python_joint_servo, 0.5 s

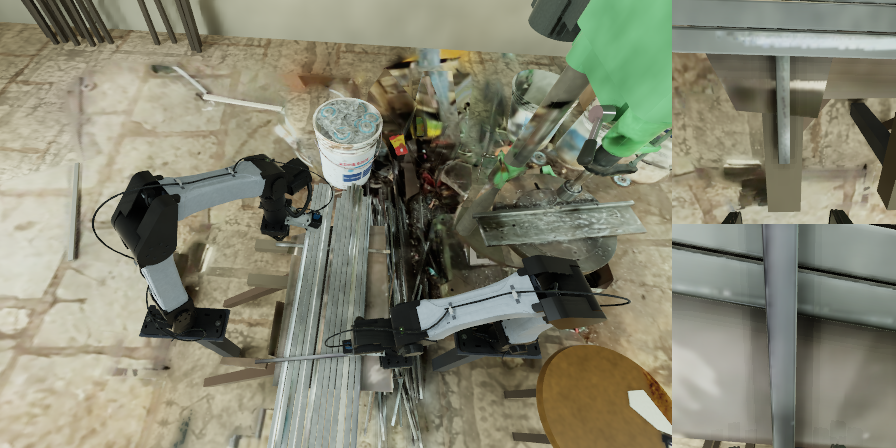R joints 98 100 59 -50 0 1, -42 -118 23, 0 -2 -100, 99 12 0, 40. L joints -43 104 78 -65 0 48, 238 178 84, -1 1 -100, -100 2 1, 40. Camera -184 24 850, 51 0 -86, 5 -100 2
right.servo_j([1.716, 1.740, 1.025, -0.875, -0.001, 0.022])
right.gripper.move(0.040)
left.servo_j([-0.750, 1.808, 1.364, -1.142, -0.001, 0.839])
left.gripper.move(0.040)

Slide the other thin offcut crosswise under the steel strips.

right.servo_j([1.716, 1.740, 1.011, -0.869, -0.001, 0.022])
right.gripper.move(0.036)
left.gripper.move(0.041)
